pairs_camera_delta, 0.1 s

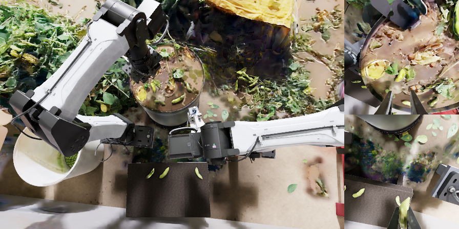R 89 103 625, -1 18 98, 97 -22 5, 11. L -74 -118 597, 9 28 96, 70 -70 14, 26. Camera 927, -6 -23 -97

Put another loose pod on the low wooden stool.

R: position x=-14 y=+34 z=+23 rotation rx=+0.8 ry=+0.1 rz=-4.7 grip=-2 | L: position x=+0 y=-49 z=+3 rotation rx=+1.3 ry=-4.2 rz=-11.0 grip=+1
